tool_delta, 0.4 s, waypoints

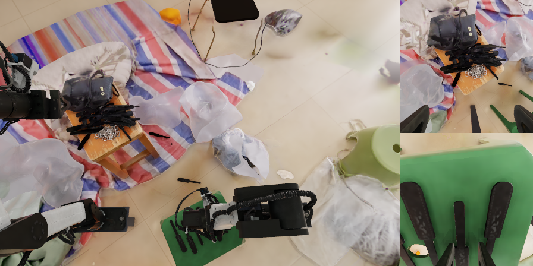R 48 928 27, 4 100 1, 93 -4 36, 26. L -407 525 299, 1 87 49, 100 -2 2, 94. Camera 837, -1 92 38, 100 1 0

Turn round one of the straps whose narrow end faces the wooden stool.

R504495511504500499499
